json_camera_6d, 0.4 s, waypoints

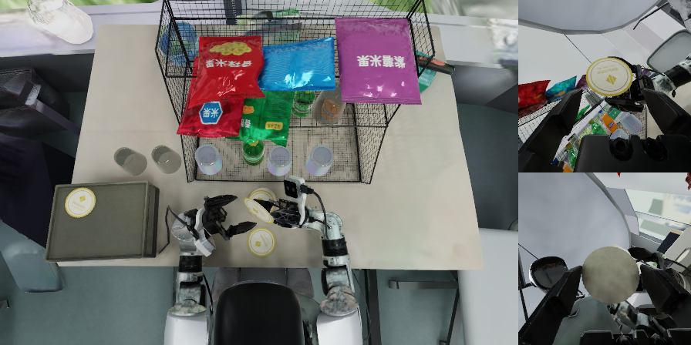R 6 82 625, -74 -19 -65, -63 -15 76, 78. L -36 91 647, 86 -28 -42, 48 73 49, 81. Camera 843, -1 -26 -96
{"right": {"position": [0.006, 0.082, 0.625], "rotation": [0.246, -0.969, 0.005, -0.628, -0.155, 0.762], "gripper": 0.078}, "left": {"position": [-0.036, 0.091, 0.647], "rotation": [-0.166, 0.625, -0.762, 0.475, 0.728, 0.494], "gripper": 0.081}}

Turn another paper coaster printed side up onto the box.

{"right": {"position": [0.006, 0.082, 0.625], "rotation": [0.245, -0.970, 0.005, -0.628, -0.155, 0.762], "gripper": 0.065}, "left": {"position": [-0.016, 0.079, 0.632], "rotation": [-0.138, 0.629, -0.765, 0.484, 0.717, 0.502], "gripper": 0.082}}
